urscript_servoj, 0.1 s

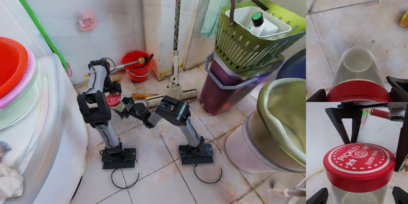R joints 58 122 51 70 -1 -1, 284 228 135, 53 85 -2, 85 -53 0, 92. L joints 6 103 97 -84 1 -8, 329 266 173, -1 0 -100, 24 -97 0, 88. Camera -180 21 862, 54 -1 -84, -5 -100 -2
servoj([1.0095, 2.1291, 0.8984, 1.2196, -0.0137, -0.0148]) # right
rq_move(0) # right
servoj([0.1038, 1.8056, 1.6981, -1.4657, 0.0154, -0.1316]) # left
rq_move(12) # left

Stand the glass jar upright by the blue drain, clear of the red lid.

servoj([1.0179, 2.1601, 0.9500, 1.1672, 0.0025, -0.0108]) # right
rq_move(54) # left
